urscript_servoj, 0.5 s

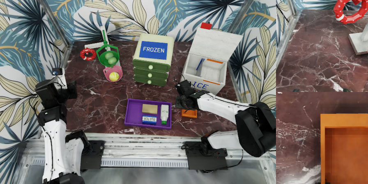R joints 28 77 33 -27 13 35, 241 -221 30, 36 -6 -93, -15 -99 0, 3. L joints 22 37 32 -24 14 8, 266 363 210, 87 8 -48, 8 -100 -2, 44. Camera -127 11 844, 48 3 -88, 1 -100 -2
servoj([0.4892, 1.3400, 0.5686, -0.4743, 0.2259, 0.6055]) # right
rq_move(245) # right
servoj([0.3813, 0.6450, 0.5630, -0.4102, 0.2418, 0.1423]) # left
rq_move(128) # left

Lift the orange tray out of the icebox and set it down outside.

servoj([0.4912, 1.3367, 0.5669, -0.4760, 0.2268, 0.6074]) # right
rq_move(197) # right
rq_move(125) # left
